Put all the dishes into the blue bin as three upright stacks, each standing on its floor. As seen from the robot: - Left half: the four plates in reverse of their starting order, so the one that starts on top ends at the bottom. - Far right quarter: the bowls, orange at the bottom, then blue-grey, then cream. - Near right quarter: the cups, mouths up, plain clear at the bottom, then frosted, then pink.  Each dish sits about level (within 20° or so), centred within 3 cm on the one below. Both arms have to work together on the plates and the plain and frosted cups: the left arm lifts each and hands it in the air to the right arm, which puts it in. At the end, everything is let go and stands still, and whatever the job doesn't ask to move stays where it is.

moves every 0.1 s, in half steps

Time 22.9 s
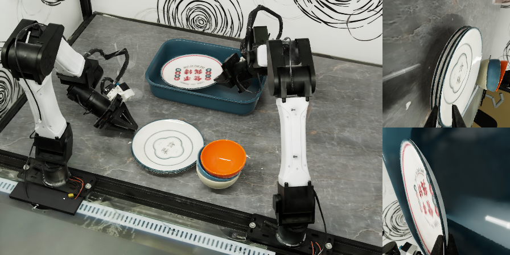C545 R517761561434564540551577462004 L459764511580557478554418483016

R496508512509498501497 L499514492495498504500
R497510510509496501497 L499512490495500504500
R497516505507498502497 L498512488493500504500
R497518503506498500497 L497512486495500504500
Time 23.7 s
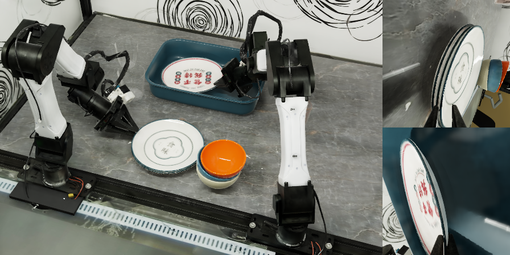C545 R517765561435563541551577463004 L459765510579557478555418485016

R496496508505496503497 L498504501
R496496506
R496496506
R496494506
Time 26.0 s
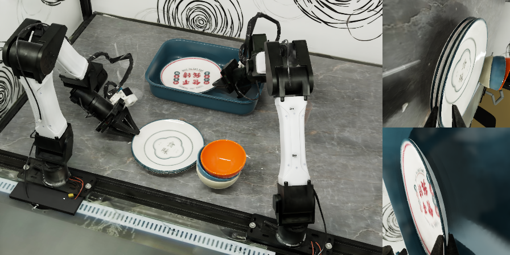C545 R516767563433561542551579466005 L460766508578557474555418484016

R502510493497502499515 L506500492502506499500
R512502485497502499512 L506498494
R522498478 L507498496
R527482474 L509500497
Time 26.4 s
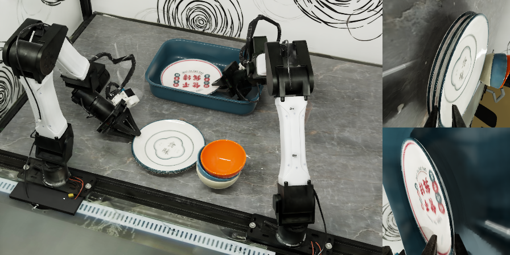C545 R517769562433561542551579466018 L461766507577558472555418483016

R530462477 L510502499
R523454482 L508502499
R515450482 L506502500
R507456483 L506504498
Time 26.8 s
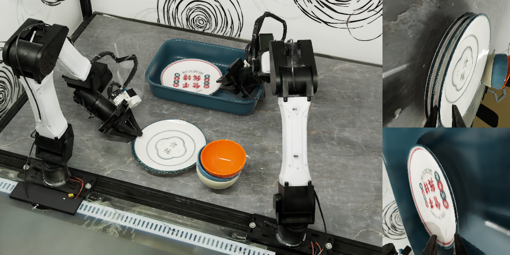C545 R520764561433560543550580467018 L462766507577558473555419481016

R507462483495500497500 L505504496
R508464485494500496500 L505504496
R506460487 L504504494
R506456492 L505504496
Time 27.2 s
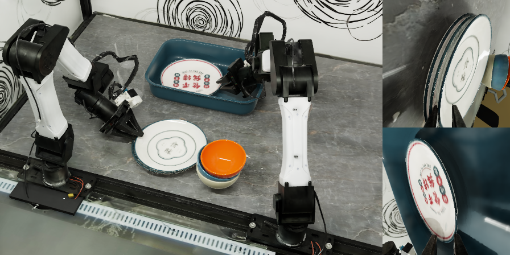C545 R520764559432561541551579465018 L463766507577558473555419481015

R507454496 L506506494
R508458497 L508506493
R506462498 L508508493
R506466498 L507506496
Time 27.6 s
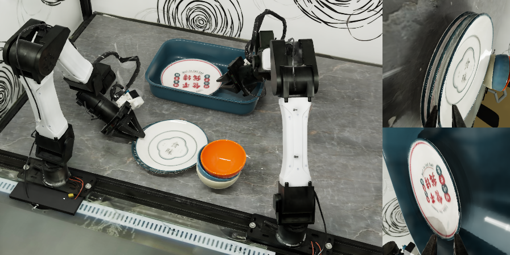C545 R520763559432561541551579465018 L464767507577558473555418481015

R508466497 L503504497
R506466498 L501504497
R506468500 L501504497
R507480502 L501504497
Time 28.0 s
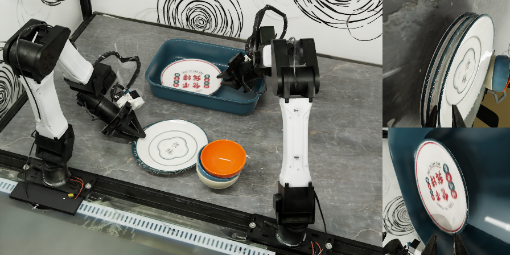C545 R520758559432561541551579466018 L464767507577558473555418482015

R506496500 L499502498
R506510498 L499502496
R504514499
R502510499
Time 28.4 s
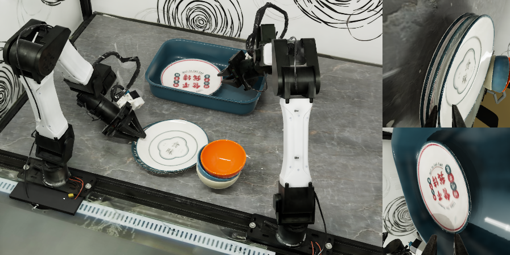C545 R520757559433562542551579466018 L464767507578557473554418482015

R502508499
R500508500
R499508498
R499508498
R499508498
R499506498
R499480498 L499502498498500501492
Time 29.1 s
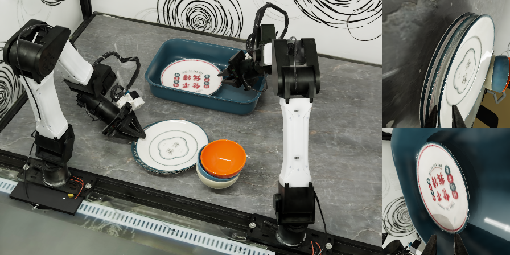C545 R521757559434562542552579466018 L464767506577557473554418482013

R499452498499498503500 L499502498498500501492
R497428480 L500500500500500500490
R495404466504496505500 L504494505501500497494
R493400456506496506500 L504494505
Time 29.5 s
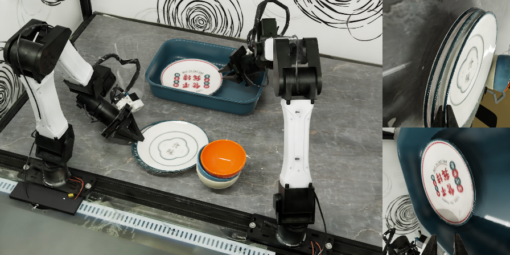C545 R521750557434562542552578466018 L464768505577558472555418483004

R488422434506494506505 L504494505
R484454415500492506505 L502494506
R482480405496492506500 L502494506
R482480409498492507500 L502494506
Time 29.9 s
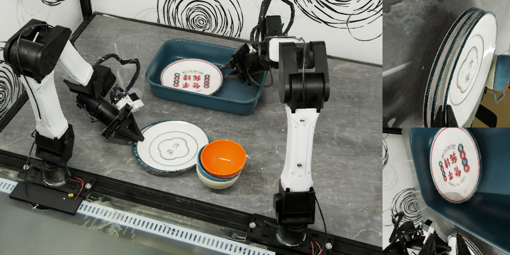C545 R521742545433561542551579466022 L464768505577558472555418483003

R477472408500492506500 L504494505
R474466412504492507500 L503494503
R473464414507492508507 L503488503
R473466414505492509507 L502482506
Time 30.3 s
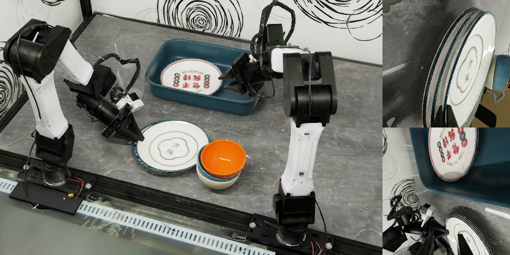C545 R520739531432561541552579468027 L464768506577558472555418483003

R476472428503494509500 L501480504
R478478442503494508500 L499456504
R480484454501494508500 L497432503
R484490465498496507500 L497428503
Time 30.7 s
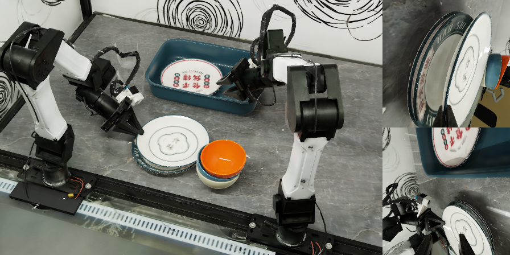C545 R518736522431559541551581471028 L464761507577558473555418481003

R483492476498496507500 L494420506
R486494484498496507500 L492422507
R487498487497496505500 L490422508494500502498
R488498489497496505500 L496434531
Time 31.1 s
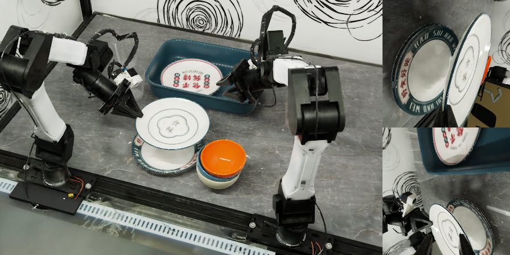C545 R518735521430559541551581471028 L464748510577558474555418481003

R488496489497496505500 L500450549
R488496489497496505500 L502464561
R489498491497496505500 L504476568
R492498494 L505480570
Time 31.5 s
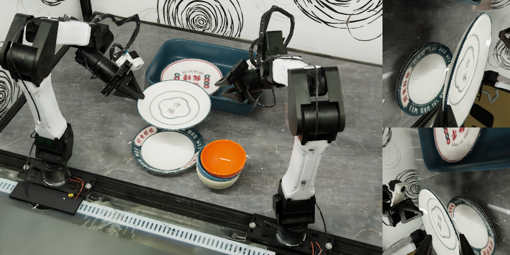C545 R517735520429558540550581471028 L465742522577558474555419482003

R497500497 L505482572
R499500498 L505486566
L504488556
L502490544
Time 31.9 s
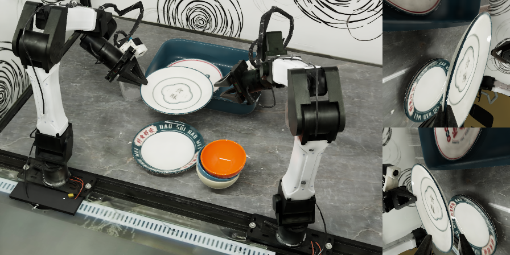C545 R516735520428558539550582471028 L467740533577558474555419481003

L501490535
L501492527
L501494521
L499496517
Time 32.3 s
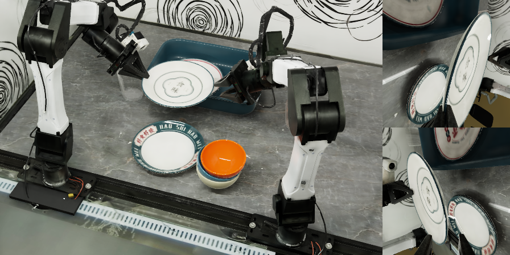C545 R516735520428558539550582471028 L467739538577558473555419481003

L499496517
L499496517
L500496519
L498496520
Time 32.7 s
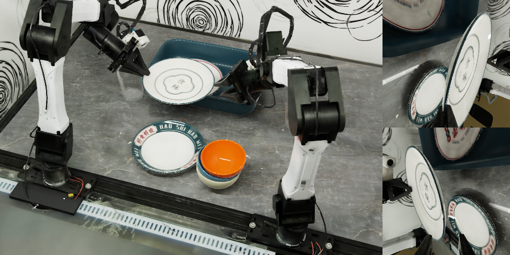C545 R516735520428558539550582471028 L468739540577558473555419481003

L498498513
L496498508
hold
hold
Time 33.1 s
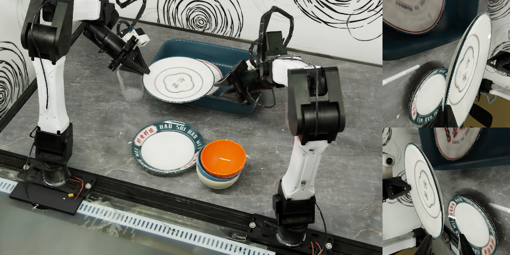C545 R516735520428558539550582471028 L468738541577558473555419481003

hold
hold
hold
hold
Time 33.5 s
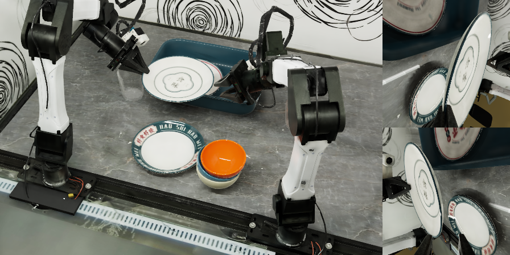C545 R516735520428558539550582471028 L467738542577558473555419481003

hold
hold
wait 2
R488508508501500502500
R477514514499500504500
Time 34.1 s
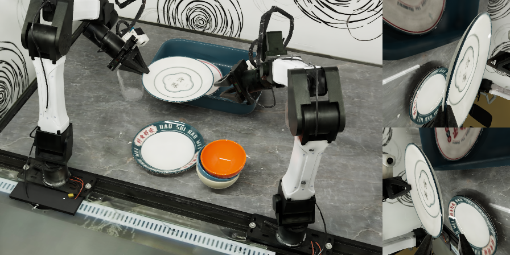C545 R516735520428557539549582472028 L467738542577558473555419482003

R475518515
R474524515
R478530516494502502500
R478530516494502500500
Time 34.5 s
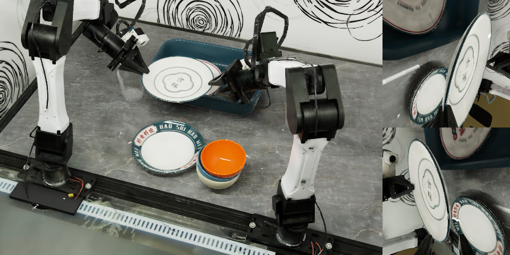C545 R512735521426555539548584473028 L467738542577558473555419482003

R484528516494504500500
R487528517495504497500
R487526517497504497500
R485528518497504497500
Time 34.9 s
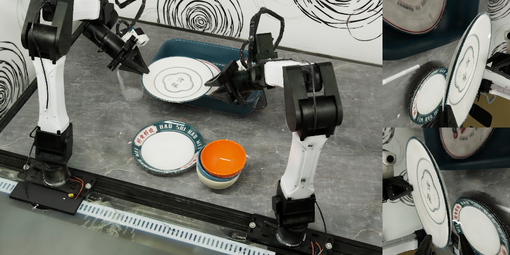C545 R510737522426555539547584472028 L467738542577558473555419482003

R487526517
R492524515497504497500
R496522514495504497500
R498520511495504497500
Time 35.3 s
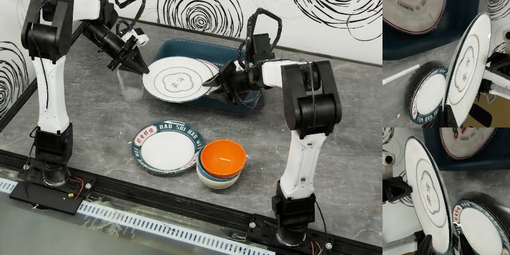C545 R509737523426555539547584472028 L467738542577558473555419482003

R497518510
R497518510497502497490
R497516510497502497490
R499514509497502499483
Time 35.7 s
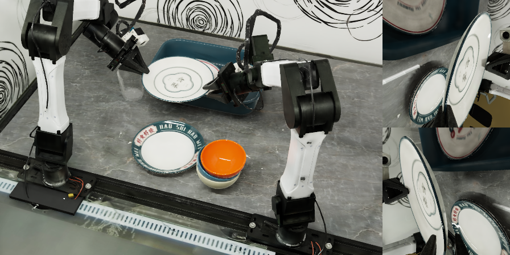C545 R508740523427556538548583470016 L467738542577558473555419482003

R501504508499502498486
R500496506502502499489
R503500503
R503500503
R503500503
R503500503
R501500504
hold
R501500504
R503500503
R501498502 L502500499500502500514
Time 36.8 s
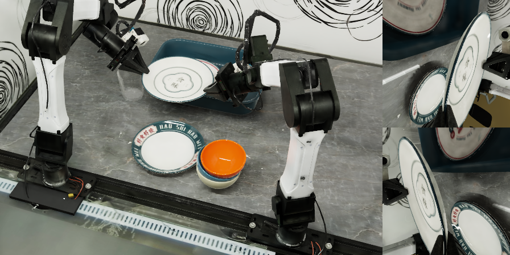C545 R508740524427556539548583471004 L467738542577558473555418482004

L502500499500502500514
L501500497500502500510
R497498497 L499506496
R499498496 L499508496
R497498497 L499506496
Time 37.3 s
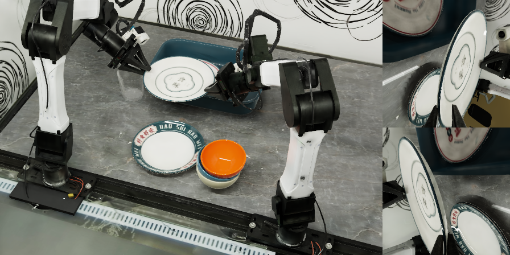C545 R509740524428557540548582470004 L467738542578557473554418481015

R497498497 L497506497
R499498496 L497506497
R497498497 L478498503
L460488512
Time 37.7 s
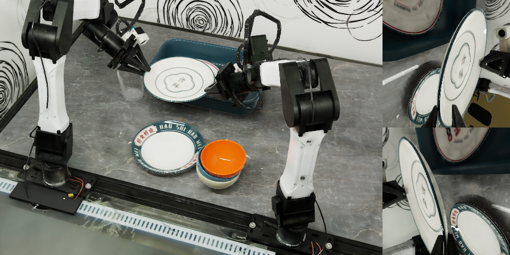C545 R509740524428557539548582469004 L467737542578557472553418481015

R504498524 L442486498
R510498549502500499497 L435490482
R515498575502500499497 L454508444
R519492587506502498497 L472520417499504504500
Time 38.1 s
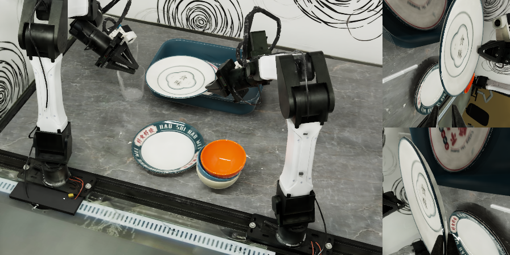C545 R510742532429559539549581466004 L459737540579555473553417484015

R519488588506500498497 L482526403502504506500
R510488556 L490518438508502504500
R512492555503498497497 L493522448510502505500
R514496559 L494530445510502505500
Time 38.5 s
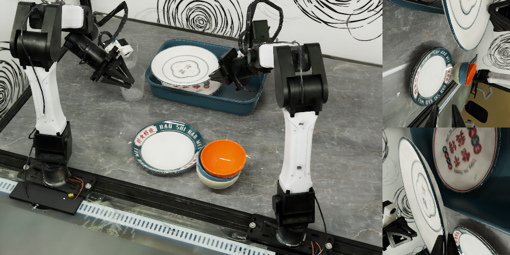C545 R512742543431560540549580466004 L457739528578555471553417484015

R518496578503500497497 L491536425508502504500
R515496558 L493526448508500504500
R517504549501500497497 L495534455508498504500
R515510552501500496497 L495546453506498504500
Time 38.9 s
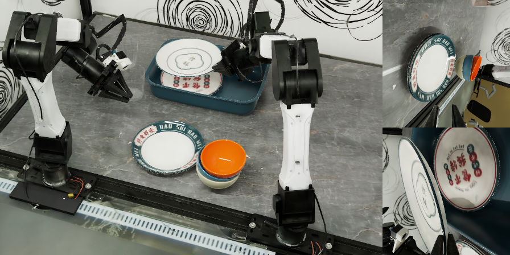C545 R515743554432561541550579464004 L456743518578555471553417483015

R516514566 L494558439504498505500
R515530550 L493570462504494505500
R513542525 L494580489508490504500
R506544511 L496586508508490504500
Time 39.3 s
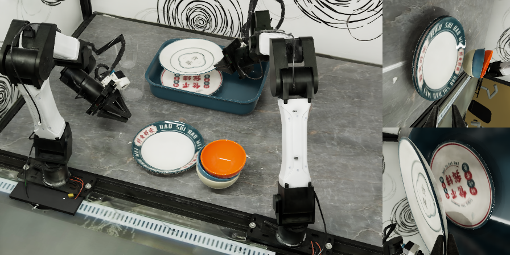C545 R517749561434563541550578463004 L455753509578556472554417485015

R501528508506498498497 L498566511508492504500
R499532504508498499497 L501556516507492502500
R500538500508498499497 L503546516509492501500
R499542498506498500497 L504546511505494503500
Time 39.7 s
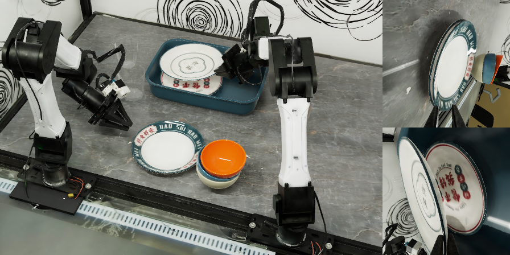C545 R517754561434563541551578463004 L455761510579556474554417485015

R498540501506498500497 L503540508505494503500
R499528503506498500497 L501532510505494503500
R499522503506498500497 L505526503
R501518502506498500497 L508522499
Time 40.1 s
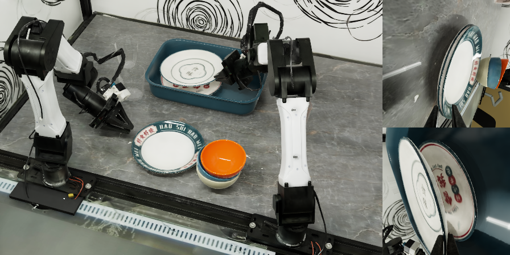C545 R517759561434563541551578462004 L456764511579557477554418484015

R500520500506498500497 L511520496
R499524498504498501497 L511518496
R499526498 L511518496
R499522498 L508516497
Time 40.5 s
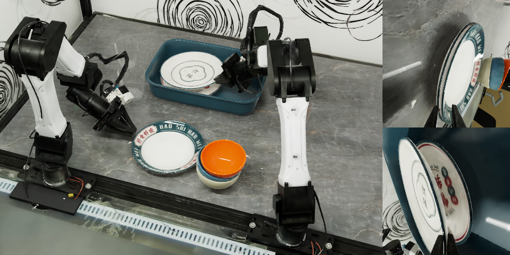C545 R517761561434563542551578463004 L458766510579557476555418484015

R500514500504496501497 L504512501
R500510500506498500497 L501510502
R498506501506496500497 L500508500
R498504501506496500497 L499508498
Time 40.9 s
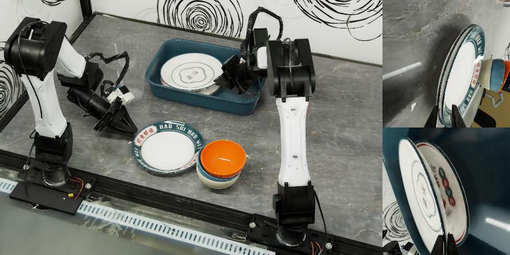C545 R517762561434563542551578463004 L458766511579557477555418485015

L499508498
L499508498
R499504498 L500506500
R499504496
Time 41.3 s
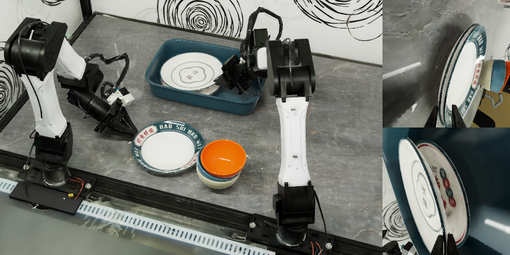C545 R517763561434562542552578465004 L459767510579557477555418486015

R497502497
R497500499
hold
hold
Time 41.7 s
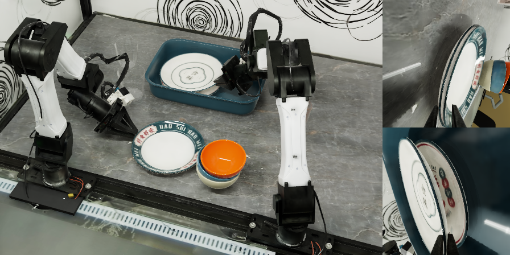C545 R517763561434562542552578466004 L459767510579557478555418486015

hold
R497506499 L497500497
R497514499 L496498493
R499520498 L497498491501502502500
R499522498 L499498492501504502500
R499514498 L501500491
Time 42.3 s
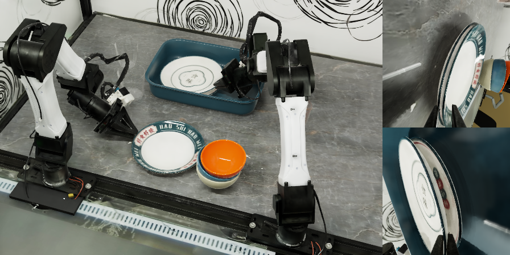C545 R517766561434562542552578465004 L459767510579557478555418485015

R498506501 L502500489499506503500
L502500489499506503500
L503500490
R500498500501500502514 L501500491501506502500
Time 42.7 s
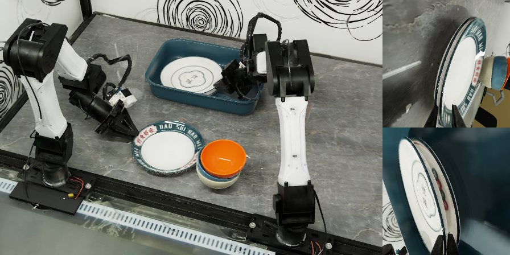C545 R517767561434562542552578466005 L460767508578557475554418483015

R499498498499500503506 L501500491
R508492493 L502500493
R518488485 L504498494
R525476481 L507500496
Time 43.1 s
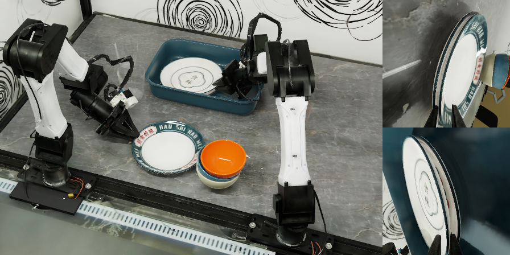C545 R517767561432561541551579466009 L460767507577558474555418482015

R527464480 L508502497
R522456484 L506502500
R513444487 L505502503
R507444489 L505502503
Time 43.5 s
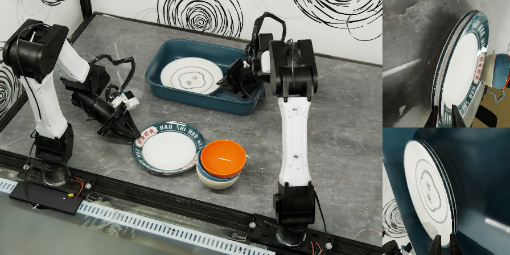C545 R519764560432560542550580466009 L461767506577558473555418483015

R507452489 L506504500
R508454491 L506504500
R506452494 L504504501
R508452497 L503504501
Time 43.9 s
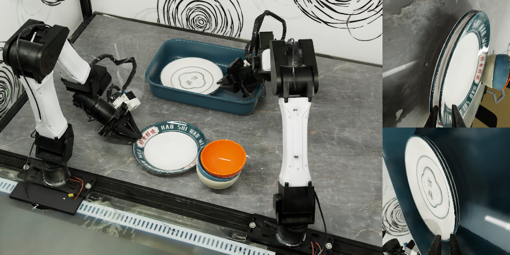C545 R519763558432561540550579465009 L462767506578557473555418483015

R506452500 L504506501
R507454502503504497500 L506508500
R507456502503504497500 L506508498
R507458502503504497500 L506508500
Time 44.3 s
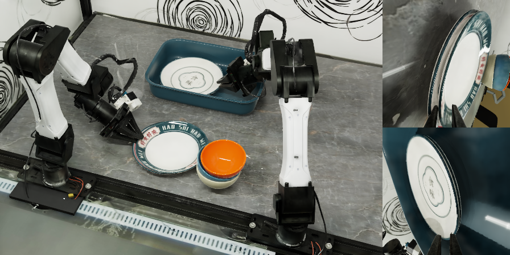C545 R519762558432561540550579465009 L463768506578557473554418482015

R507460502503504497500 L503506501
R508464504503504497500 L500506500
R506478504 L498506501
R506496504 L498506501
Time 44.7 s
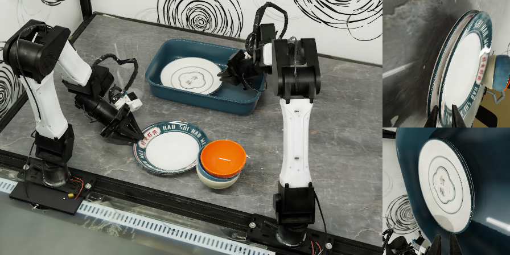C545 R520755559432560542550580467009 L463768506578557474554418483015

R506510500 L498506501
R504512499 L498506501
R502510499 L498504501
R502508499 L498504501
